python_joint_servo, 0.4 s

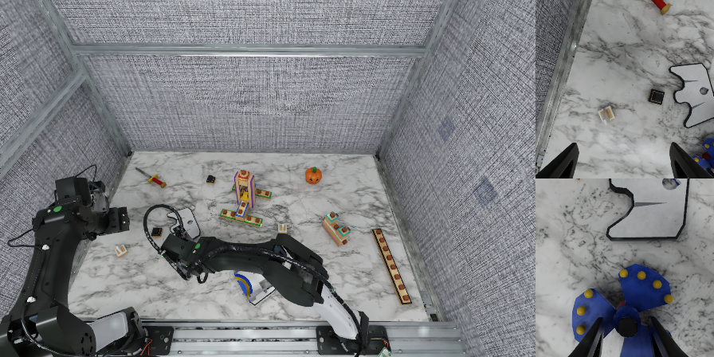R joints 70 126 97 -34 16 30, 221 172 40, 40 30 -87, 59 -81 0, 41. L joints 20 68 61 -56 3 5, 270 393 178, 45 12 -88, 25 -97 -1, 82. Camera -128 -60 869, 64 -1 -77, 0 -100 1
right.servo_j([1.228, 2.204, 1.685, -0.597, 0.286, 0.528])
right.gripper.move(0.041)
left.servo_j([0.356, 1.180, 1.070, -0.969, 0.047, 0.086])
left.gripper.move(0.082)

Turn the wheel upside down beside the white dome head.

right.servo_j([1.228, 2.207, 1.690, -0.598, 0.286, 0.528])
right.gripper.move(0.000)
